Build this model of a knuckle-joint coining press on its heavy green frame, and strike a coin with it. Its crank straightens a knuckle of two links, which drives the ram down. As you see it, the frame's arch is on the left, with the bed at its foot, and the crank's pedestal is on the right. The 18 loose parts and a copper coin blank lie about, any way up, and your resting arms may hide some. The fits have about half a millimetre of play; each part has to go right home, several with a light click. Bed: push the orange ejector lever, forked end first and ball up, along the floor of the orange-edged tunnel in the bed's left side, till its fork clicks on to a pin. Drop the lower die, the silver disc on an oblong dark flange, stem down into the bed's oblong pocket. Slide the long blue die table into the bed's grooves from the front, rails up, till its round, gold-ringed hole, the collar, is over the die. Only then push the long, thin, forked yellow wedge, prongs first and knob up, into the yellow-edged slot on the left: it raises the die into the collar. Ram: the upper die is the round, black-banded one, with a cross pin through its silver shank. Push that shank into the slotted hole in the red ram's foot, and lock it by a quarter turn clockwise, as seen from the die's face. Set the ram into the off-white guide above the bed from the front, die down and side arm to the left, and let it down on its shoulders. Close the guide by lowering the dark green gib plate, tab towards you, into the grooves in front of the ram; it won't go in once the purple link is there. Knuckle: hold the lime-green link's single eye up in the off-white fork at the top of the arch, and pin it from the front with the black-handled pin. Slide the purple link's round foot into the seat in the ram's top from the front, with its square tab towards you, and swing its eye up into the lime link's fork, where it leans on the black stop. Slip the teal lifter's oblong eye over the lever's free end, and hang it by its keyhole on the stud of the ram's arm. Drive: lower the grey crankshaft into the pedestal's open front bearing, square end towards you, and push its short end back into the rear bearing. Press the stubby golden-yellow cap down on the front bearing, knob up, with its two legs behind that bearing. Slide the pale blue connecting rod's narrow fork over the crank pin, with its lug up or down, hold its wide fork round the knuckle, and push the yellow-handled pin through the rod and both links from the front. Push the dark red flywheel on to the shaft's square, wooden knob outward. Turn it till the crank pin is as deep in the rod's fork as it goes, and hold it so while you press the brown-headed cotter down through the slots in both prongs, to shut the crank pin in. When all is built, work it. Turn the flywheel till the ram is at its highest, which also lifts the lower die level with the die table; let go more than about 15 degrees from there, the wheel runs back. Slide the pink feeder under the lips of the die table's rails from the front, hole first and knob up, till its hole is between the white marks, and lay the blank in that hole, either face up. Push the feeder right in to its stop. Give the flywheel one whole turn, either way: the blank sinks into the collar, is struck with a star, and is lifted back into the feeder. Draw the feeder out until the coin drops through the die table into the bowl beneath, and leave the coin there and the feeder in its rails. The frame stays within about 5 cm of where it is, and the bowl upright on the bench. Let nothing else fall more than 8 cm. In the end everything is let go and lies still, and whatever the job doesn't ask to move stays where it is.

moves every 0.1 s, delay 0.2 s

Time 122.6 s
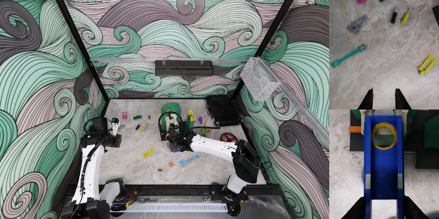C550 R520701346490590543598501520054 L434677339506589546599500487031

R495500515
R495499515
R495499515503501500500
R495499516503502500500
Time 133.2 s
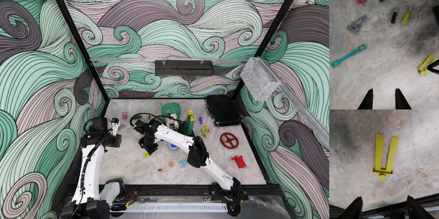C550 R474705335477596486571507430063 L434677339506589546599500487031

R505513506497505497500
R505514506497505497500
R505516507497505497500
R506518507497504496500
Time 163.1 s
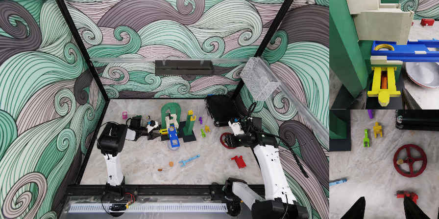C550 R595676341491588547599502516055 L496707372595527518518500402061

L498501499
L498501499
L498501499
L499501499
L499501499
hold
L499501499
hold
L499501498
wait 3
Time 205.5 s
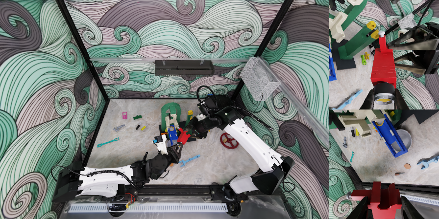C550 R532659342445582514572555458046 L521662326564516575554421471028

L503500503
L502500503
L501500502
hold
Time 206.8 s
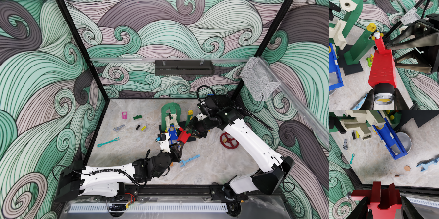C550 R533659343446583516572555458046 L522662327560521577568437464028

R499500497 L499500499515500526490
R499500497 L499500499515500526490
R499500497 L500501499515500526490
R499500497 L500500499514500525490
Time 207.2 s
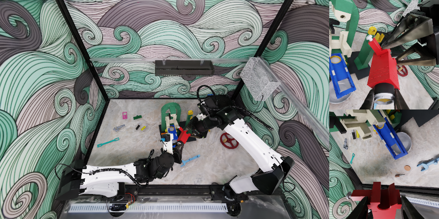C550 R532659343446583515572555458046 L522662327556524580580459457028

R499500497 L500500499514501525490
R499500497 L500500499514501525490
R499500497 L500500499514501525490
R499500497 L500500499514500525490
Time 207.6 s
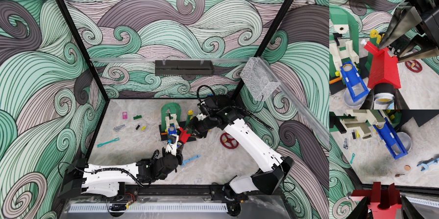C550 R532659343446583515572555458046 L522662328550526583587484452028

R499500497 L500500499514500524490
R499500497 L499500499514500524490
R499500498 L499500499514500524490
R499500498 L499500499514500525490
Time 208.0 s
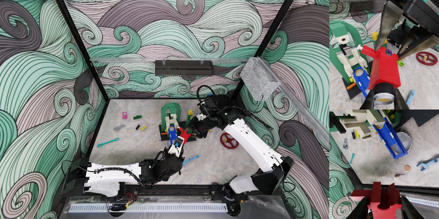C550 R533659342446583515572555458046 L522662327544526586587511452028

R499500498 L499500499514500525490
R499500498 L499500499514500525490
L500500499513500525490
L500500499513500524490
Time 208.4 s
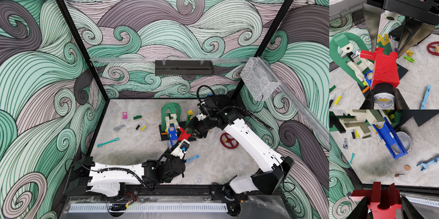C550 R533659342446583515572555458046 L522662327539524589581537454028

L500500500513500524490
L500500499513500524490
L501500499514500524490
L500500498508500513490
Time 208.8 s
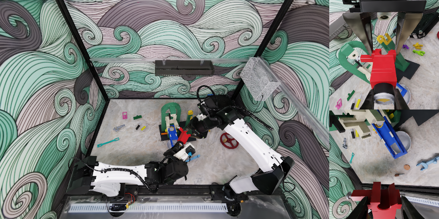C550 R533659342446583515572555458046 L521661327534522592569560460028

L500500497501500501490
L500501494498501497490
R501501499 L499501493497502496490
R501501499 L499501494497502496490
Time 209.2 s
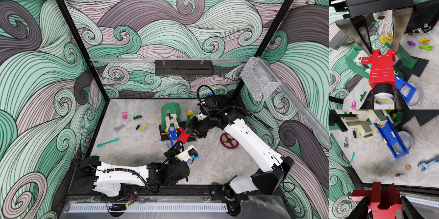C550 R532658342445582515572556459046 L521661327531519593565567465028

L498501495498501497490
L499501496498501497490
R501500502 L500501496498501497490
R501500502 L499501497
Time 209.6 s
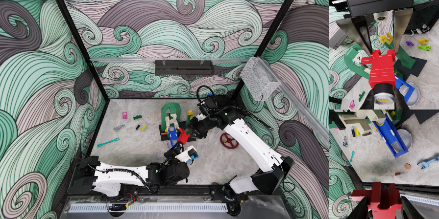C550 R532659341445582514572555458046 L521661327532520593565566463028

R501500502 L499501496
R501500502 L499501497
R501500502 L499501498
R501500503 L499501499
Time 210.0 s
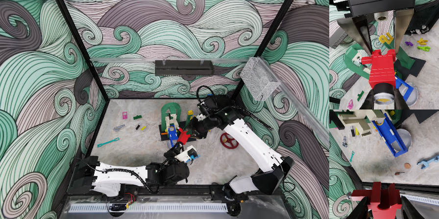C550 R532659341445582513572555458046 L521661326532521592566565462028

R501500503
R501500503
R501500503
R501500503
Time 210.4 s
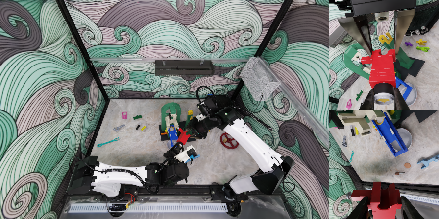C550 R532659341445582513572555458046 L521661326533521592567564462028

R501500503
R501500503
R501500503 L500501500501500501523
R501500503 L500501500501500501523
R502500503 L500501500501500501520
R503500504
R503500504
R503500504
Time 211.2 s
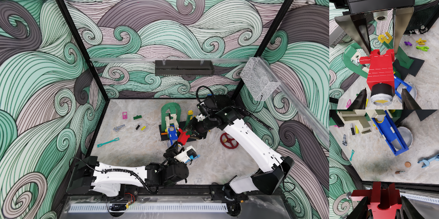C550 R531659341444582512572555458046 L521662326533521592567564462049

R503500504 L499499498
R503500504 L498499496
R502500504 L496499493
R501500503 L494498492
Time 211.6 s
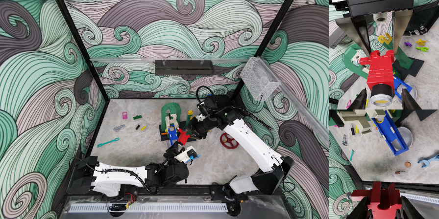C550 R531659341444582512572555458046 L521661325534521592566564461049

L491497491
L490496492500497500500
L489496494500496500500
L490495495500496499500
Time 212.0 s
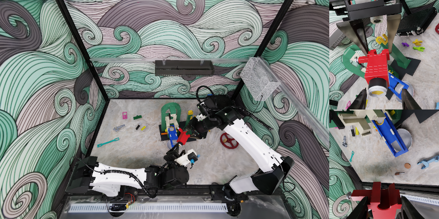C550 R532659341445582514572555458046 L521661321536521591565565460049

L491494495500496499500
L491492494500496498500
L492490494500496498500
L493489497500496497500
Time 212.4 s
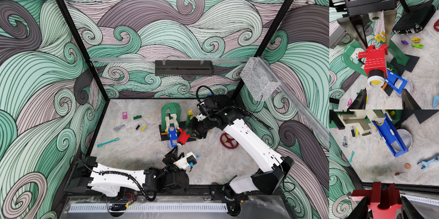C550 R532659341445583514572555458046 L520662319535522591564566460049

L493489501501496497500
L494491503501497498500
L495491503501497498500
L495492503501497498500
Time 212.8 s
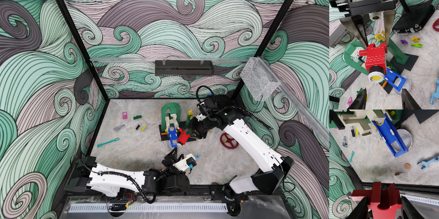C550 R532659341445583514572555458046 L519662317535522591564565460049

L496493502501497499500
L496493502501497499500
L498494502
L499496501
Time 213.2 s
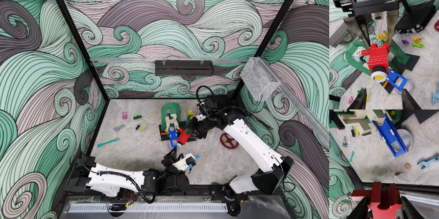C550 R532659341445583514572555458046 L518661318533521592565565461049

hold
hold
hold
hold
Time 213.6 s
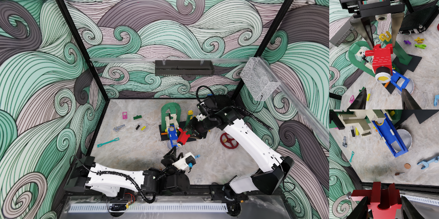C550 R532659341445583514572555458046 L518660318532520592566565463049

R504490501505500501490 L490501498497500499500
R508480503510500502490 L480503496495500498500
R506478503515499503490 L469507502493499497500
R505477503520498504490 L464514509491499497500
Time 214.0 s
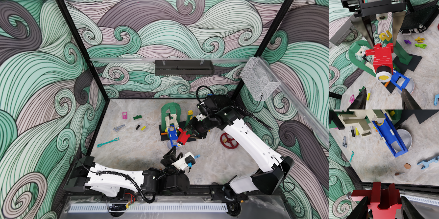C550 R532659342445582514572555459046 L516659318532521593567564462049

R502479503521497504490 L461525515490499500500
R502490502515497502490 L473527512491500503500
R500495505515498501490 L476529511491500503500
R497497506516498501490 L476531512490501502500
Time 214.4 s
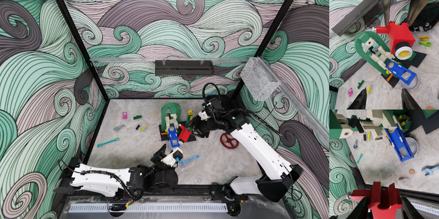C550 R533652343441576527570565469046 L503659322530525592574556461049

R497494505519497502490 L468535516488500502500
R496489506521497503490 L466533517487499502500
R495486508523498503490 L469531516487499503500
R494486509523498503490 L470533516487500505500
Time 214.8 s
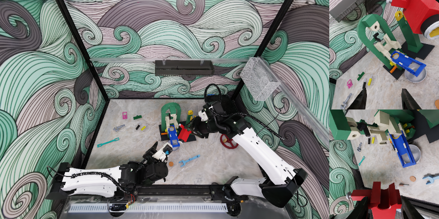C550 R533652343440572535570569479046 L493664327526532591577550461049

R493486510524498502490 L469532515485500507500
R492485511524499502490 L468528515484499508500
R492484511524500502490 L471525513484500508500
R491482512526500502490 L471521511483500507500
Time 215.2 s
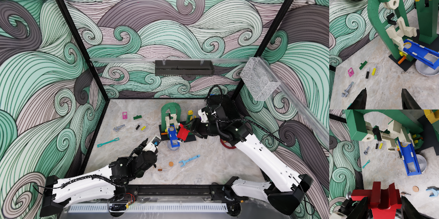C550 R531651345438564545569572494046 L479669335517542589582545463049

R490481513527501501490 L470515510482499504500
R491481513525501501490 L477510507484500502500
R487478515527502500490 L477510504483499499500
R484476517529503500490 L476513501481498497500
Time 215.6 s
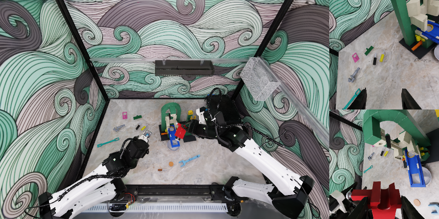C550 R527649346437555555570571509046 L466672340505555584584542467049

R478476516532504498490 L473513500479496493500
R475476518533505498490 L474514498479495491500
R471480518533508497490 L479516495479496489500
R470483518532510498490 L482516494479496487500
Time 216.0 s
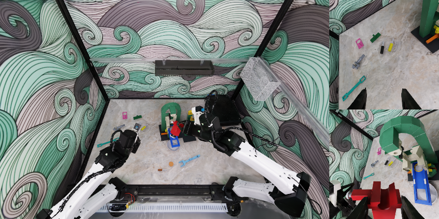C550 R520646348437542566571565527046 L453672342499566575591532473049

R472486512531513501490 L479514497479496488500
R476486508530515505490 L476513501479496489500
R485490503528517508490 L477511498481498489500
R493493500526518510490 L480510493483499488500
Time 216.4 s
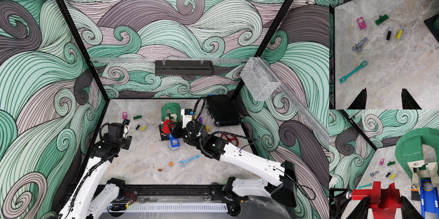C550 R508649350442528577576552539046 L441674343496579561597518484049

R504498499522519509490 L489508487488501487500
R511502499519519507490 L496504485493502487500
R516502501515517505490 L505504489496504490500
R518503502512515503490 L509503494497506492500
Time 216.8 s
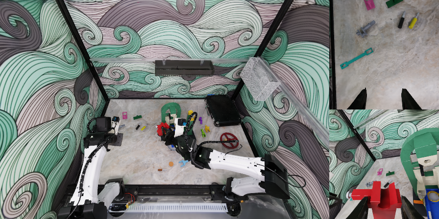C550 R503655348451512586580545540046 L432676341498587549599507492049

R517502503509513501490 L511502498499507495500
R515503502507511500490 L509501499500506496500
R514504503505509499490 L508502500500505496500
R514507503504508498490 L507502500500505497500
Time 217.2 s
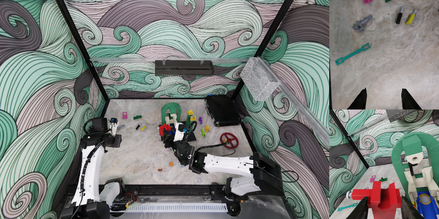C550 R506658348460505592585540535046 L432677339502588547600503491049

R513509503503507497490 L506502500500504497500
R513510503503507496490 L503502500
R512510504503506495490 L502502500
R512510504503506495490 L501502500
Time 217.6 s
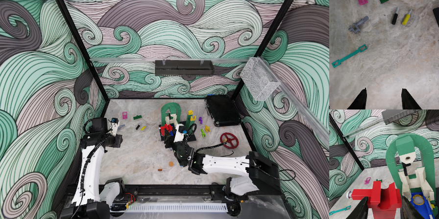C550 R508661349464504593588536532046 L434676339506588547599500487049

R512510504502506495490 L500502499
R512510503502506495490 L500502499
R513511504502506495490 L500502499
R513511504502506494490 L500502500
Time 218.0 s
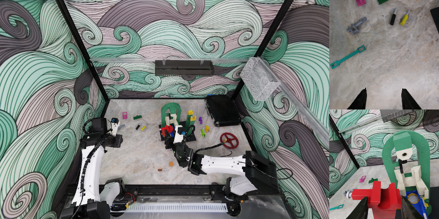C550 R509664349466505594590530531046 L434676339507588548599499486049

R513512505502506494490 L500502500
R514510506501506494490 L499502500
R515510507501506494490
R515511507501506494490
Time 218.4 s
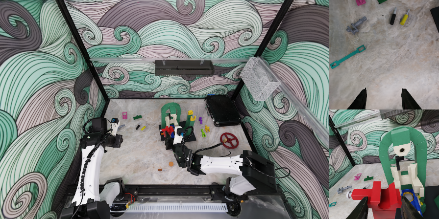C550 R510667350468507595593524529046 L434677339507588547599499486049

R515513506501506493490
R514515506501506492490
R514513507501506493490
R514511507501506493490
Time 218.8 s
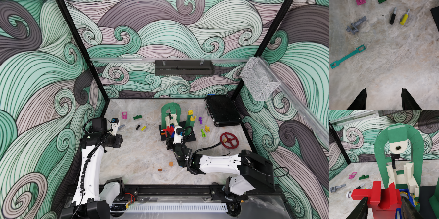C550 R511670352471509595594518527046 L434677339507588547599499486049

R515511508501506494490
R515511508501506493490
R515512508501506493490
R514512508501506493490
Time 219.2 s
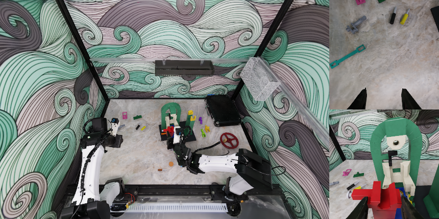C550 R512673354473510596596512525046 L434677339507588547599499486049

R514511509501506493490
R514510510501506494490
R513507509501505495490
R511504509501504496490
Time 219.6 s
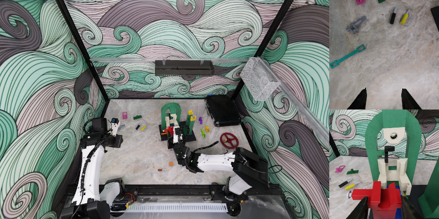C550 R514676356476513596597506523046 L434677339507588547599499486049

R509502509501504497490
R507502509501503498490
R505502509501503498490
R504499507
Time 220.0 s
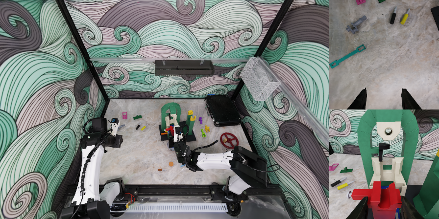C550 R516678358479514597598502521046 L434677339507588547599499486049

R502496505
R502493503502501502490
R502493503502501502490
R502493503502501502490
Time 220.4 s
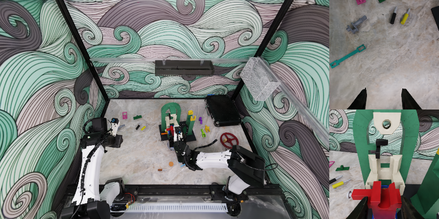C550 R516680359480515597598500520046 L434677339507588547599499486049

R503493503502502502490
R502493502502502502490
R501494502502501502490
R501495501
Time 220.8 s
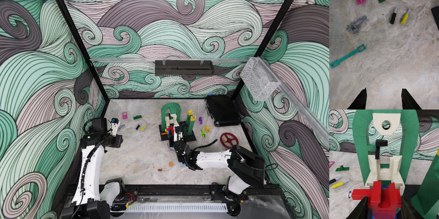C550 R516679360480515597598500520046 L434677339507588547599499486049

R502497501
R502499500
hold
hold
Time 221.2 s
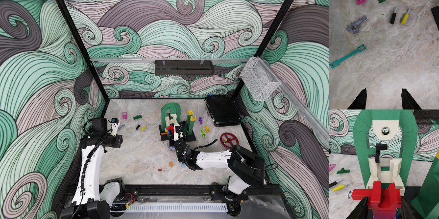C550 R516678360480513597598501520046 L434677339507588547599499486049

hold
hold
hold
hold
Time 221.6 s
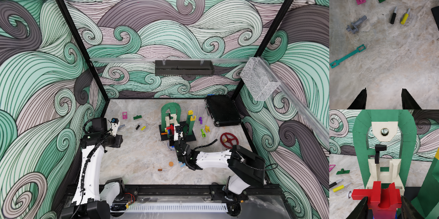C550 R516678360481513597598501519046 L434677339507588547599499487049

R500502503
R500503505
R499503508
R497504508
R495503506
R494501503
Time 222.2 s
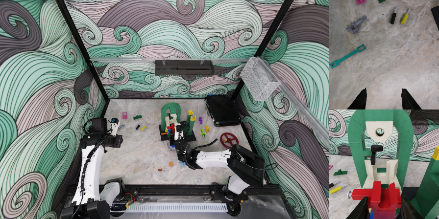C550 R518678362483513598599501517046 L434677339507588547599499487049

R493499501500497501490
R493500501500497501490
R493500501500497501490
R493500501500497500490
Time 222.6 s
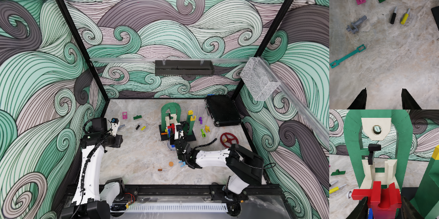C550 R518679363483513598599501517046 L434677339507588547599499487049

R494500501
R496500500
hold
hold
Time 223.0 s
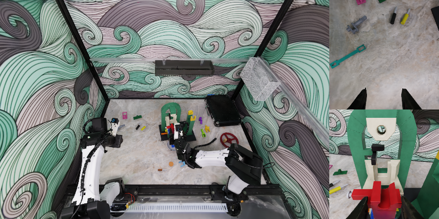C550 R516679363481513597598501519046 L434677339507588547599499487049

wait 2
R500500501
R500500503
R500500504
R499499504
